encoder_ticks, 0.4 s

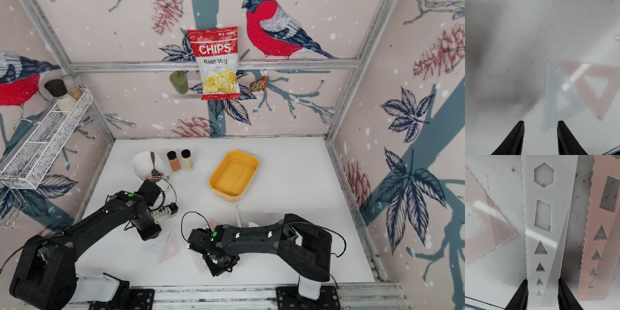R joints 70 101 60 -48 1 40, 104 -25 13, 1 2 -100, 50 -87 -1, 31. L joints -20 79 48 -56 -2 35, 215 233 58, 6 1 -100, -82 -57 -5, 34. Camera -130 -65 892, 65 0 -76, -1 -100 -1
2846,3192,2725,1506,2061,2504,31,1822,2942,2595,1415,2026,2450,34

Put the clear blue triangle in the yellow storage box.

2843,3139,2835,1332,2058,2507,0,1831,2936,2594,1378,2043,2477,33
